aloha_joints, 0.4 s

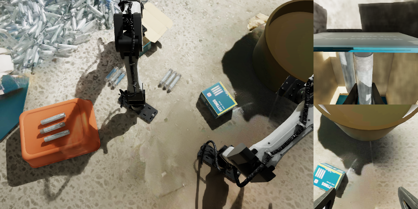R joints -13 77 99 -83 -6 -12, 279 -277 309, 50 -2 -87, 0 -100 2, 94. L joints 37 110 77 -57 -2 -42, 274 440 37, -2 2 -100, 98 -19 -3, 20. Camera -217 -36 983, 27 19 -95, 58 -82 0
[0.637, 1.917, 1.339, -1.001, -0.032, -0.737, 0.21, -0.234, 1.342, 1.727, -1.445, -0.102, -0.213, 1.00]

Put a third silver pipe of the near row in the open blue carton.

[0.632, 1.923, 1.340, -1.007, -0.029, -0.756, 0.11, -0.234, 1.342, 1.727, -1.445, -0.102, -0.213, 1.00]
